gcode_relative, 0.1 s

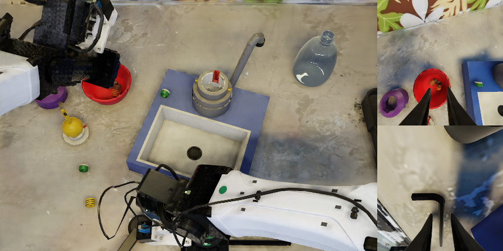R 138 -39 15, 1 -9 -100, 100 -1 1, 32. L 459 156 117, 60 -23 -77, -35 -94 0, 29. Camera 4 0 696, 48 0 -88, 0 -100 0

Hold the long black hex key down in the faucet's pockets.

T1 G91 G1 X0.0 Y0.0 Z0.0 A0.0 B0.0 C0.0 S27.6
T2 G91 G1 X0.0 Y0.0 Z0.0 A0.0 B0.0 C0.0 S29.2
